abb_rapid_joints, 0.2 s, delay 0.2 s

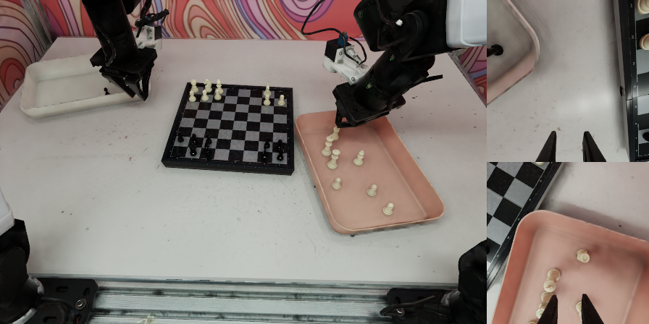R joints 21 86 54 -35 -2 -7, 311 -178 85, 36 18 -92, 46 -89 0, 20. L joints -12 114 90 -61 0 6, 389 219 78, 8 -3 -100, -30 -95 0, 21. Camera -141 -8 483, 66 2 -75, 3 -100 0
T_ROB_R: MoveAbsJ [21.3,85.8,53.8,-34.7,-2.2,-6.5], vmax, fine, tool0;
T_ROB_R: g_MoveTo 20.0;
T_ROB_L: MoveAbsJ [-12.2,113.8,89.9,-60.6,0.4,5.6], vmax, fine, tool0;
T_ROB_L: g_MoveTo 21.2;

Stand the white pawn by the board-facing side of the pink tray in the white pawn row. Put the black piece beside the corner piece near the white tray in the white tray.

T_ROB_R: MoveAbsJ [32.8,72.3,38.8,-33.4,4.1,8.9], vmax, fine, tool0;
T_ROB_R: g_MoveTo 18.7;
T_ROB_L: MoveAbsJ [-29.8,95.5,69.2,-49.5,2.2,11.4], vmax, fine, tool0;
T_ROB_L: g_MoveTo 21.4;
